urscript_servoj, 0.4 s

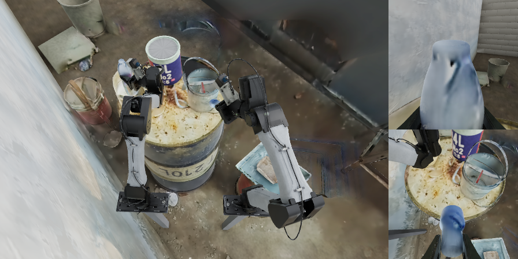R joints 19 68 83 -60 -16 -15, 278 -77 1189, 56 48 -68, 65 -76 -1, 25. L joints -3 131 82 49 -66 0, 551 341 1039, 46 89 0, 89 -46 0, 61. Camera -181 -3 1861, 47 2 -88, 3 -100 0
servoj([0.3255, 1.1850, 1.4422, -1.0433, -0.2798, -0.2581]) # right
rq_move(185) # right
servoj([-0.0591, 2.2931, 1.4278, 0.8582, -1.1459, -0.0081]) # left
rq_move(86) # left

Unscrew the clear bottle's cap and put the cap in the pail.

rq_move(255) # right
servoj([-0.0603, 2.3051, 1.4021, 0.8714, -1.1367, -0.0038]) # left
rq_move(195) # left
